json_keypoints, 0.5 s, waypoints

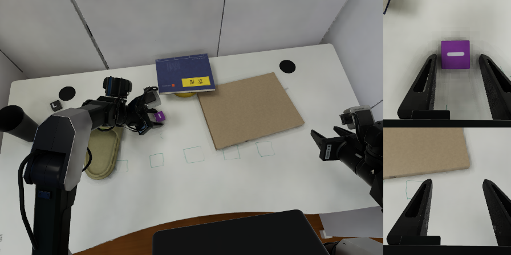R 287 -344 187, 76 0 -65, 0 -100 0, 59. L 471 85 16, 18 -63 -76, -96 -28 0, 51. Camera 109 23 770, 38 -6 -92, -15 -99 0
{"right": {"points": [195.5, -343.7, 264.9, 287.0, -304.0, 187.3, 287.0, -383.1, 187.2]}, "left": {"points": [448.9, 159.9, 106.8, 437.0, 75.0, 15.7, 505.0, 94.8, 15.9]}}

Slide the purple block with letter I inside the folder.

{"right": {"points": [195.3, -343.7, 264.6, 286.9, -303.7, 187.3, 287.0, -383.3, 187.1]}, "left": {"points": [449.2, 160.4, 101.8, 461.3, 83.1, 10.3, 480.4, 88.7, 10.2]}}
